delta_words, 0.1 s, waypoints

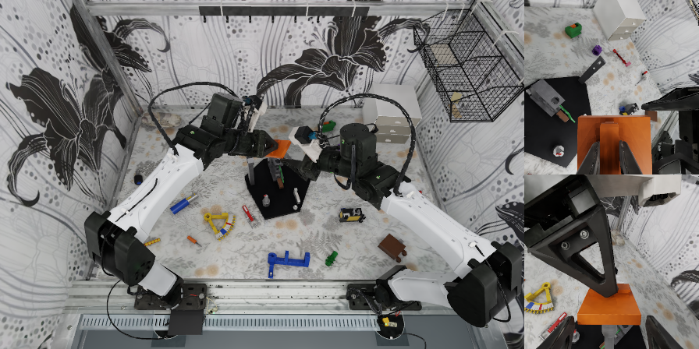R 71 600 433, -80 33 50, 46 -21 86, 63. L 19 606 454, 73 60 33, 68 -55 -49, 15. Camera 903, -1 86 52, 100 1 0

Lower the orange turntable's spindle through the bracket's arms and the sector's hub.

R up 30 near 20 tipaway 0 open 1 L up 1 tipnear 1 close 15
